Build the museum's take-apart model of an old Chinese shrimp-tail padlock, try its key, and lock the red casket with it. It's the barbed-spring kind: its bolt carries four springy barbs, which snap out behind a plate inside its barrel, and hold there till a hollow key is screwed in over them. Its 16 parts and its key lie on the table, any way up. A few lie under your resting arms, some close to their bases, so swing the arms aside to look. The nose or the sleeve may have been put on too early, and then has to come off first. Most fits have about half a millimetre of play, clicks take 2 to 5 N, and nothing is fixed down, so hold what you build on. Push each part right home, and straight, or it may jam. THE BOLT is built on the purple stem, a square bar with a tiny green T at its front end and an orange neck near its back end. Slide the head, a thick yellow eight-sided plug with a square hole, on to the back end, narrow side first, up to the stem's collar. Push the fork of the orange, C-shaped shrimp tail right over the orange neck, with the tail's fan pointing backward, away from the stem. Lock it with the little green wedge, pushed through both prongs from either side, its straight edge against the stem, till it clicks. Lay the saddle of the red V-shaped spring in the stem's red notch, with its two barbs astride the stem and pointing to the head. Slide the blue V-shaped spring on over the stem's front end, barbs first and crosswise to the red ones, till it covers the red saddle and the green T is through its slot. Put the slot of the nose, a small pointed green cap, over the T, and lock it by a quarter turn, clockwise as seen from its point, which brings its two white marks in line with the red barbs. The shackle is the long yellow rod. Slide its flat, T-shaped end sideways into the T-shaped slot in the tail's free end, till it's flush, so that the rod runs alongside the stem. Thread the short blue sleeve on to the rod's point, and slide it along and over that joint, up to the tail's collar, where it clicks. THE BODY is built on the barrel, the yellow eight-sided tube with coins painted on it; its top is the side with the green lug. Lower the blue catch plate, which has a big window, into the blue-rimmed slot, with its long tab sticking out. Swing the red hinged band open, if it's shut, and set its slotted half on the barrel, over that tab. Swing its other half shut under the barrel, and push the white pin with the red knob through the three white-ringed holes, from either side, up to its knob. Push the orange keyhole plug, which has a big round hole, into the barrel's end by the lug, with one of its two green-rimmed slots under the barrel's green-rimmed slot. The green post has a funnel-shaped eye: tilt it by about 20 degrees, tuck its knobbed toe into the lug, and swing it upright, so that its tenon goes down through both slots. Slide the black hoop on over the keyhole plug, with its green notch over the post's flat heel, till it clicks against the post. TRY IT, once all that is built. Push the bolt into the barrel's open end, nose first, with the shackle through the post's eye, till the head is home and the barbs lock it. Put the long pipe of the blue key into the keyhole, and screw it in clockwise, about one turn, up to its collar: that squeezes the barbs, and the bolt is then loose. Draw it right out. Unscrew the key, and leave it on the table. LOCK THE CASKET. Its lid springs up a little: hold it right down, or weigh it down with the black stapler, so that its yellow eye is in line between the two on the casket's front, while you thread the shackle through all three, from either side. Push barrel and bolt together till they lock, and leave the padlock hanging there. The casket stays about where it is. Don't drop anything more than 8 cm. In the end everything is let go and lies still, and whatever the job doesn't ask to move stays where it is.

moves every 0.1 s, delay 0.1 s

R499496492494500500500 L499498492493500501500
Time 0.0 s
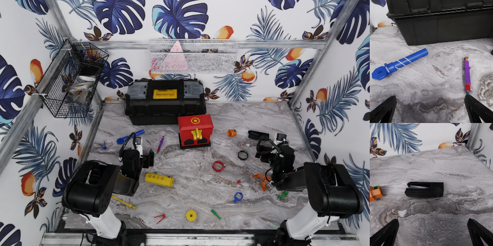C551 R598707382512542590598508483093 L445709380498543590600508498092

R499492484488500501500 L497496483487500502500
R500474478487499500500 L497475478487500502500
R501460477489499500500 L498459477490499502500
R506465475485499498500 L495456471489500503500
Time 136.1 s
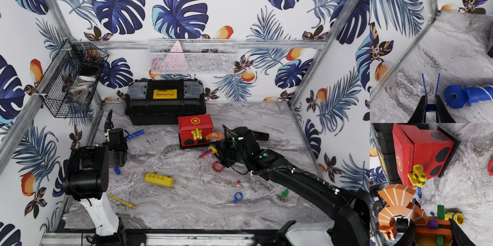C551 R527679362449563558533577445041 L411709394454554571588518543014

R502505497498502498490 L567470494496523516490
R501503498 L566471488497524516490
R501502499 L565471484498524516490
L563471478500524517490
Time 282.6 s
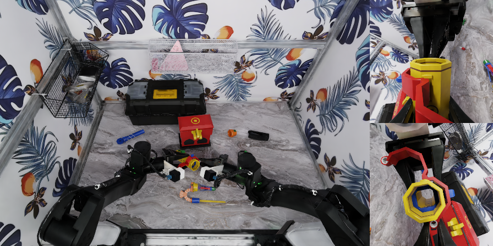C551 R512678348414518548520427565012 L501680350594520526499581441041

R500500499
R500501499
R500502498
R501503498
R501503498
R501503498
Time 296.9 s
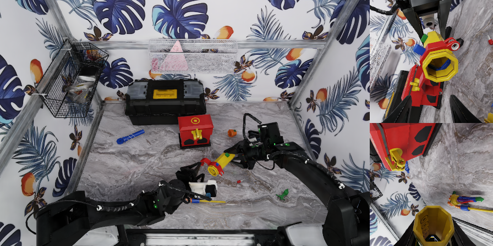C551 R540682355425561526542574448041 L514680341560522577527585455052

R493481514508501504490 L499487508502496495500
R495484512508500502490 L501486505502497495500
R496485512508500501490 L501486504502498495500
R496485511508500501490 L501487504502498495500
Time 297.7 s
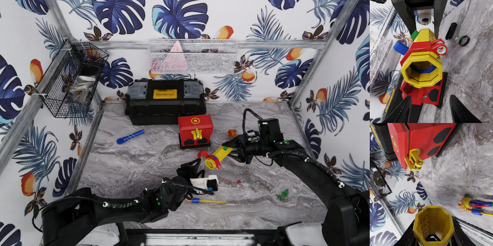C551 R537677359422555530538580453041 L514679344557520580532584456052

hold
R501502501
R501502501
R501502501
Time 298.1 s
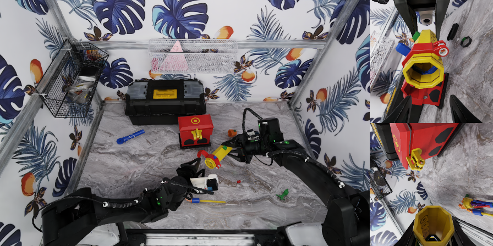C551 R537676360422555530538580453041 L514678344556519580533584457052

hold
hold
hold
hold
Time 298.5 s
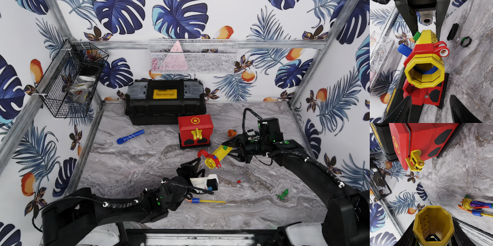C551 R537677360423555531538580453041 L514678344556519580533584457052

hold
L500500500500500501540
L500500500500500501540
L500501500500500501521
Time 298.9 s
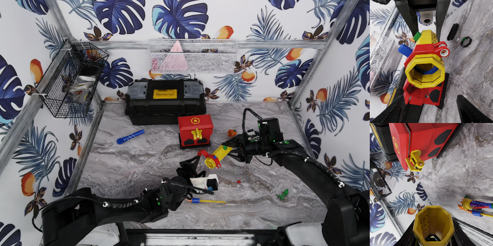C551 R537677360423555531538580453041 L514678344556519580533584457081

hold
L499502500
L499502500
L500503503500499500500
L501503507
L504504511
L508502513
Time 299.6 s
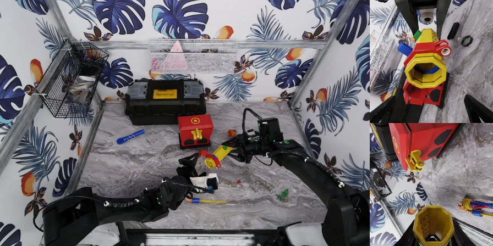C551 R537677360423555531538580453041 L513678346555520581533584457092

L512500513
L513499512
L513499505494501491500
L512500498488501484500
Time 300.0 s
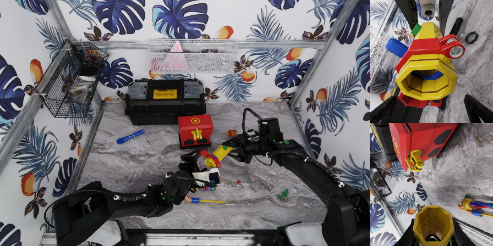C551 R537677360423555531538580453041 L515680350553520583534584458092

L511500493482500478500
L511504491479500476500
L511504490477500475500
L511502489476499474500
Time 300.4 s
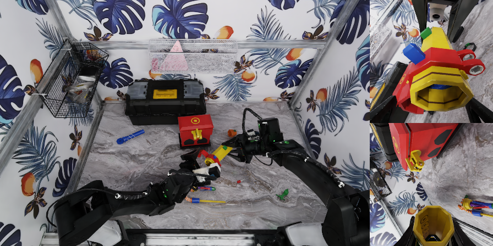C551 R537677360423555531538580453041 L517679351554521581549570449092

L511501489475499473500
L511499488475499473500
L511497487475500473500
L511496487476500473500
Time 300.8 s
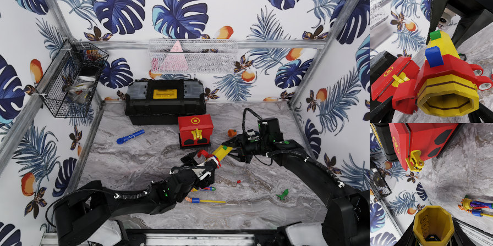C551 R537677360423555531538580453041 L518680350556525579566544439092

L511495487476500473500
L511496487475500473500
L511494488475500473500
L511493488475500472500
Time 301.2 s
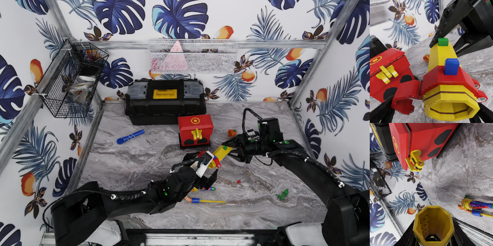C551 R537677360423555531538580453041 L520679348560528575575513435092

L508491491473500469500
L506489494471499466500
L504486496469499462500
L501485499468498461500
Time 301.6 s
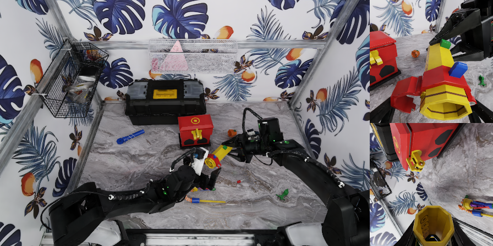C551 R537676360423555531538580453041 L522679346566530569575477438092

L501488498477498471500
R501502498 L501491497486499481500
R501501498 L502496495492501489500
R500501499 L501498494496502493500
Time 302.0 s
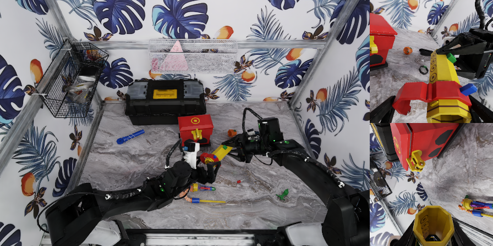C551 R537676360423555531538580453041 L522676347570527566568446450092

L501499495498502496500
L500499495499502497500
L500500496
L500500496
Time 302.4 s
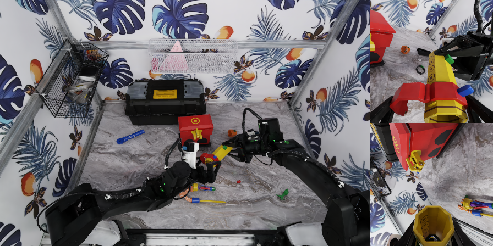C551 R537676360423555531538580453041 L522676347572526565565442451092

L500500498
hold
hold
hold
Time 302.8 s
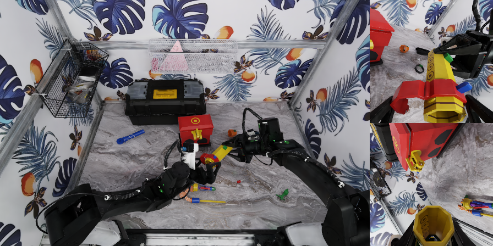C551 R537676360423555531538580453041 L522676346572525564564442450092

L501497499500500500460
L503494498500500500460
L504492497501500501466
R503506496496502499490 L503493500502498504488
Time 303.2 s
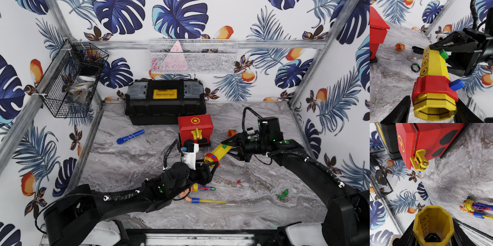C551 R537675360422554531538581456041 L523675344575524562561439450052

R502503498 L501496503502497504494
R502502499 L500495505502497503495
R501502499 L500495505502497503495
L500495505502497502505
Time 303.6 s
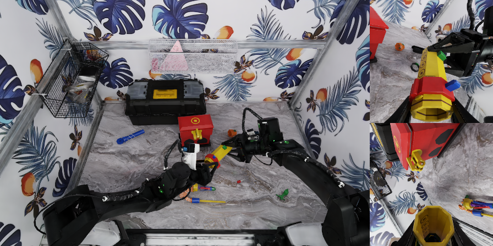C551 R537676360422555531538580453041 L523675344575525562562439450049

L500494505502497502500
L500493505503497502500
L500493506503497501500
L499493505503497501500
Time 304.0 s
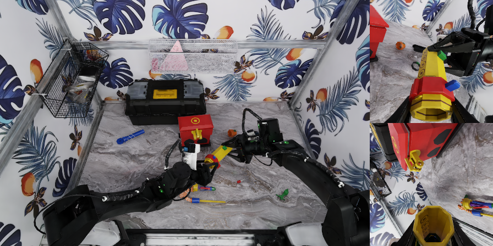C551 R537677360423555531538580453041 L523675344574527561563440450049

L499493505503497500500
L499494504502498500500
R500502499 L499496504
R500503498 L500497503
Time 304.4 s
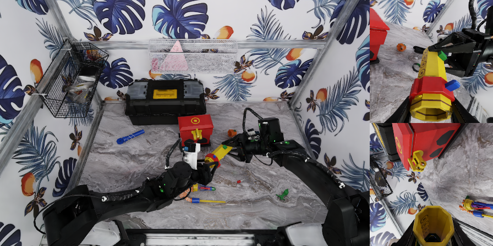C551 R537676360422554532537581454041 L523674344573526563564441450049

R500503498 L500497502
R500503498 L501497501
R500501499499500500514 L501497501501499499490
R500500500500500500512 L501497501
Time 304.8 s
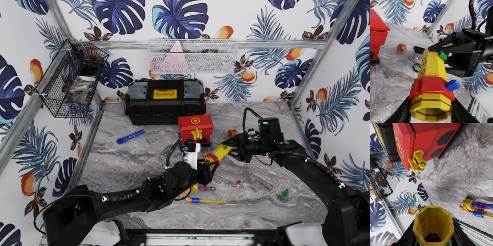C551 R537676360422554532537581454041 L523674345573526563564442450049

R500500500500500500511 L500497501
R499498500 L502500498
R499498500 L502500498
R499498500 L502500498
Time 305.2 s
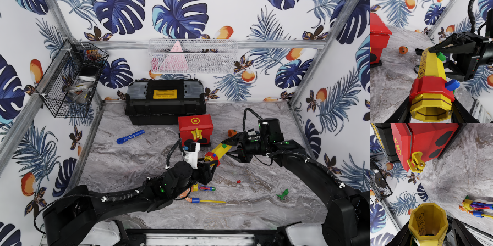C551 R538676360423555532537580453052 L523673345572526565566443450049

R499498500 L502500498
R499498500 L502500498
R499498500 L502500498
R499498500 L502500498
R499498500 L502500498
R499498500 L501500498
R499498500 L501501499
R499498500
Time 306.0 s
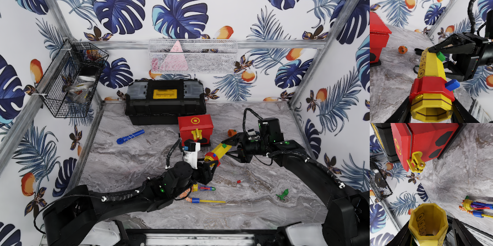C551 R538676360423555532537580453052 L523673345572526565565442451049

R499498500
R499498500
hold
hold
hold
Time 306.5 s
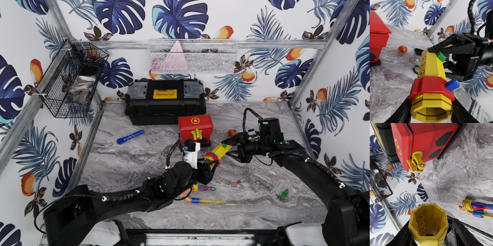C551 R538676360423555532537580453052 L523673345572525565565442451048

hold
hold
hold
R516494491503496496500 L488496506497490490490
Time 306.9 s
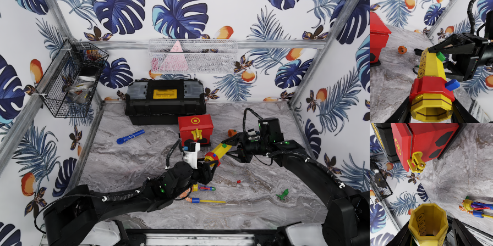C551 R538676360423555532537580453052 L523673345572525565565442451048

R533490482505493492500 L476491513493478479490
R533499484512487482500 L463493515490470471490
R528514491518484473500 L450495519489463467490
R515531495520478467500 L444501513489464467490
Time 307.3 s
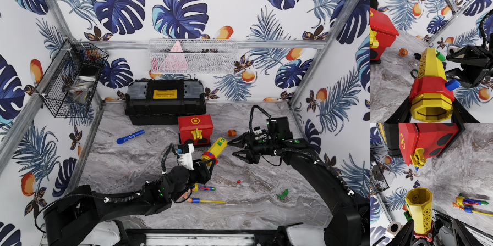C551 R543673357424557530547581464052 L519673347566517573559428463048

R510541497521475464500 L444504506490467467490
R510543499520471463500 L448503501491472469490
R512541500521470463500 L451503500493475471490
R515537501520468463500 L458506498494480478490
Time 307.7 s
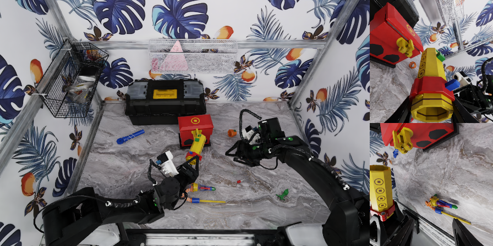C551 R543682353435573522574567496052 L505675348546508588542410486048

R516535499520467464500 L464511496494484484490
R518533499518465465500 L476511496495489492490
R520532498516464465500 L484509498496493497490
R521529499514462466500 L491508499497495500490
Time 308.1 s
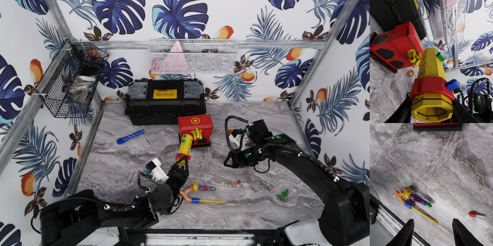C551 R544691350451586515584541536052 L496675348535503594526404494048

R521527498513461467500 L493509498497497503490
R522524498511460468500 L494511498497497504490
R523522497510460468500 L494512498497498505490
R524520498508459468500 L495513499497498505490
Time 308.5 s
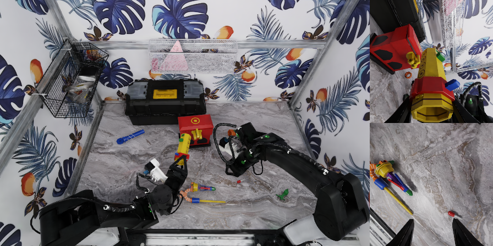C551 R546697347470595510568514572052 L495675348533502594522403494048

R525518498506459469500 L496511499497499505490
R525516498504458469500 L498509500497499505490
R526514498503458469500 L500507499498500504490
R525512498501457470500 L500504500
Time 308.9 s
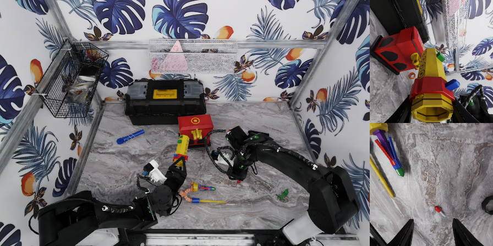C551 R548702346490599508532496595052 L494677347531505595525403496048

R526509499500457470500 L501502500
R522508504501459472500
R517507508502461474500
R520520505499472478500
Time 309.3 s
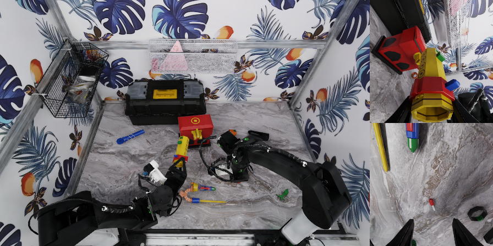C551 R550705344508599509487492599052 L494678347531506595527404497048

R524532501497482481500
R524529500498491485500
R521520500499496489500
R515508504501499492500
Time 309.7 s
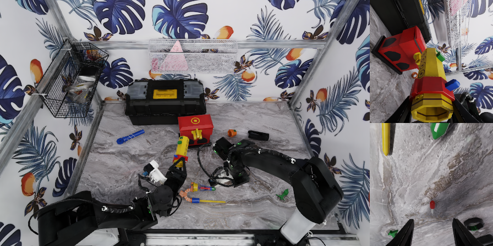C551 R553711343517598508466498594052 L494678347531506595527404497048

R513504505501501493500
R514504503501502492500
R515504503501502492500
R513504502500502493500
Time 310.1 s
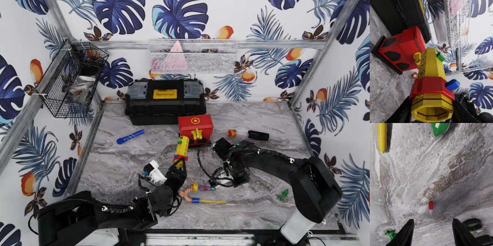C551 R553712344519598509464498593052 L494678347531506595527404497048

R510503500500502495500
R507502499499501497500
R505501498
R504501497
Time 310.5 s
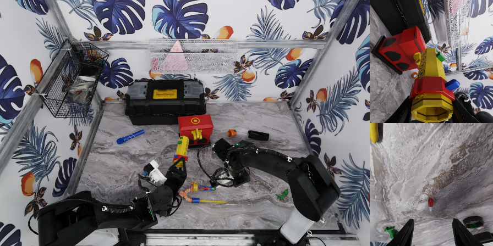C551 R555713345523597510464498593052 L494678347531506595527404497048

R502501497
R501501498
hold
hold
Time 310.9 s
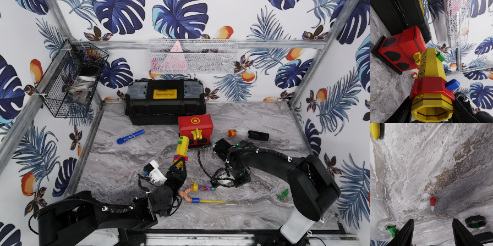C551 R556713344524597510465500594052 L494678347531506595527404497048

hold
hold
R499500499500500500473
R499500499500501500473
R499500499500500501486
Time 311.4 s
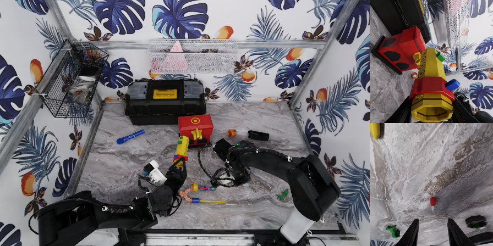C551 R556713344524597509465500594033 L494678347531506595527404497048

hold
hold
hold
R501506502
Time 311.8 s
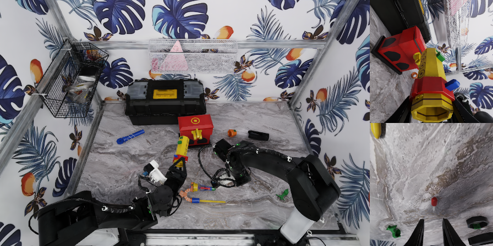C551 R556713344525597509465500594026 L494678347531506595527404497048

R503512503
R505517505
R504517507
R501515508502499501500
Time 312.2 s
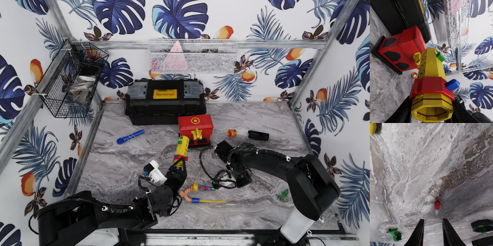C551 R558716343525596508466501594026 L494678347531506595527404497048

R499512507503499502500
R499510507503498502500
R500509507
R500509507
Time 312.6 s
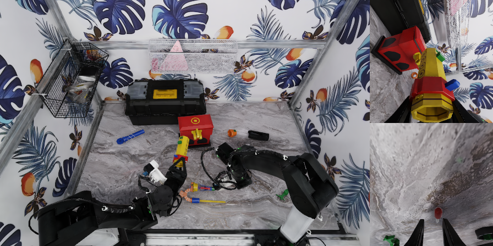C551 R559720344525597508467500594026 L494678347531506595527404497048

R499510507
R500511506
R500508505
R499504505
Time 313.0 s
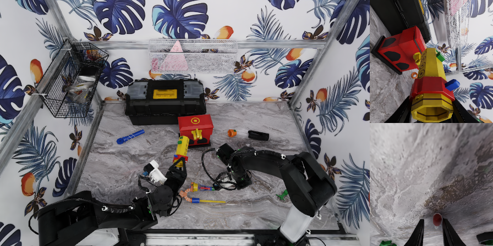C551 R560723345524597509467500594026 L494678347531506595527404497048

R498501505
R498501504
R499501504
R499501504
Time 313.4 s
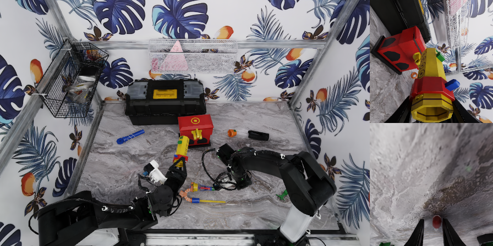C551 R560723345524597509466499594026 L494677347531506595527404497048

R499501503
R500501502
hold
hold
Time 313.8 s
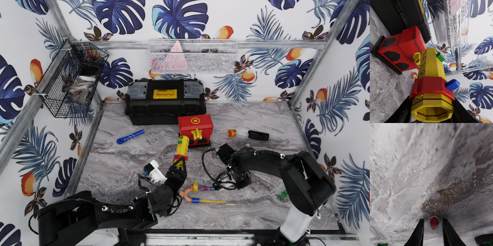C551 R559724346523597510465498594026 L494677347531506595527404497048

hold
hold
hold
R500500500500501500474
R500500500500501500474
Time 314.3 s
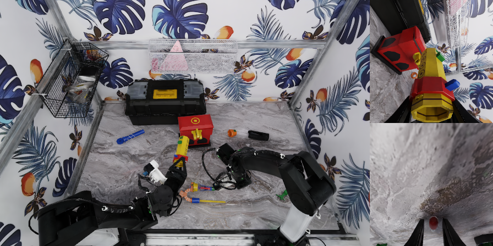C551 R559724346523597510465498594018 L494677347531506595527404497048

R500500500500501500491
R500500500500501500491
R500500500500501500491
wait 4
R498482496499507502491
R495465492498513505491
R488461496499524512491
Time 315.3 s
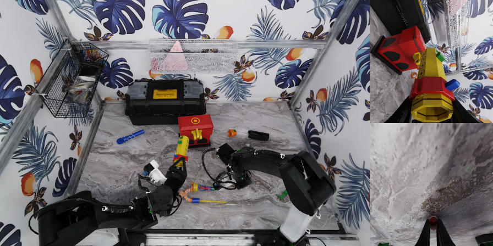C551 R559723345524597509468499595010 L494677347531506595527404497048

R481464500502533518491
R479472500501540521491
R477479498498543522491
R474478500497544523491
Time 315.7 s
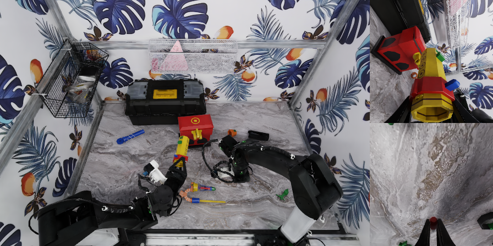C551 R555715346512599504498496600010 L494677347531506595527404497048

R472475502497545524491
R471472504496546524491
R471469505494546524491
R471467506492546524491
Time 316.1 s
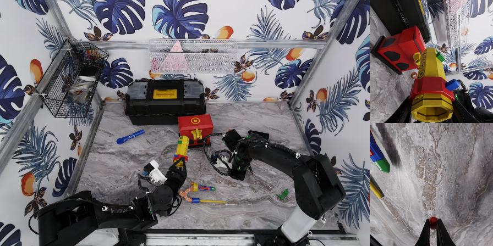C551 R550711347493600499542504591010 L494677347531506595527404497048

R471465506491545525491
R471462506489544525491
R471459507487544525491
R471455509485543525491
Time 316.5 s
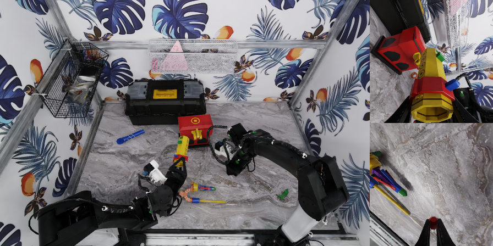C551 R544705348473596496575523562010 L494677347531506595527404497048

R472453508483542525491
R474451507481541525491
R475449506480539525491
R477446507479537525491 L522502496495508493490
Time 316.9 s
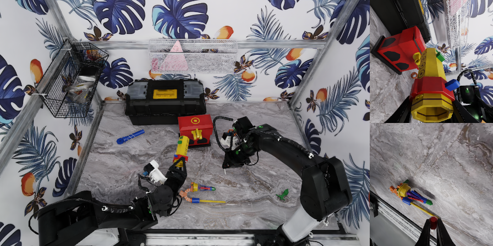C551 R539696350453588495586547520010 L494677347531506595527404497048

R479445507479535525491 L543505491490515486490
R482446507480531523491 L559505486486520483490
R484447507481527522491 L564506482484522483490
R484453500487519518491 L556506482486518486490
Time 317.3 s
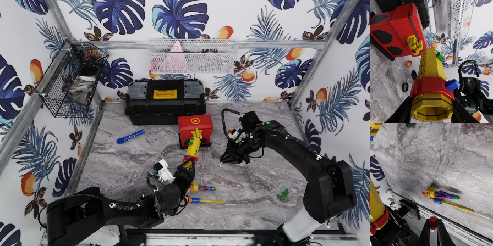C551 R535686352436577496576561477010 L506677345543508590516401501048

R485458492493513515491 L549506483488515489490
R487467491498507511491 L530507488491510493490
R490475494502503508491 L515505493494506496490
R492484497503500506491 L504503496496502498490
